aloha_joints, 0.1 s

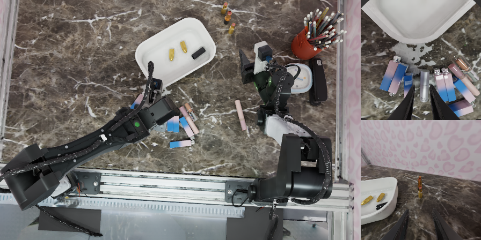R joints -1 101 33 51 -22 -6, 443 -244 99, 88 37 -29, 38 -92 -1, 43. L joints -54 99 62 -37 -12 -43, 241 33 49, 32 -11 -94, -16 -99 6, 30. Camera 130 -51 998, 10 0 -100, 6 -100 0
[-0.945, 1.721, 1.081, -0.638, -0.214, -0.756, 0.32, -0.014, 1.759, 0.578, 0.886, -0.378, -0.110, 0.46]

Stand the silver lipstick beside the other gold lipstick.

[-0.937, 1.788, 1.132, -0.643, -0.207, -0.752, 0.33, -0.014, 1.759, 0.578, 0.886, -0.378, -0.110, 0.47]
